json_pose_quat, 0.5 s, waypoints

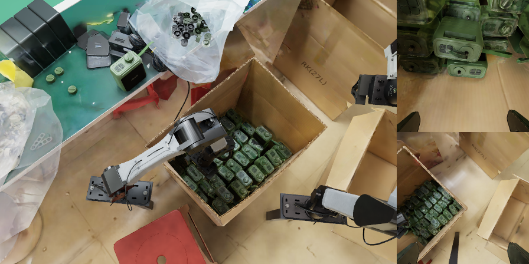R 267 -362 876, 47 -2 -88, 0 -100 2, 92. L 146 73 310, -26 27 -93, -61 -79 -6, 91. Camera -99 47 1487, 34 3 -94, 9 -100 0
{"right": {"position": [0.267, -0.362, 0.876], "rotation": [0.010, 0.970, 0.004, 0.243], "gripper": 0.092}, "left": {"position": [0.146, 0.073, 0.310], "rotation": [0.090, -0.931, 0.309, 0.169], "gripper": 0.091}}

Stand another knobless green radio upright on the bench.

{"left": {"position": [0.098, 0.110, 0.175], "rotation": [0.082, -0.912, 0.336, 0.220], "gripper": 0.092}}
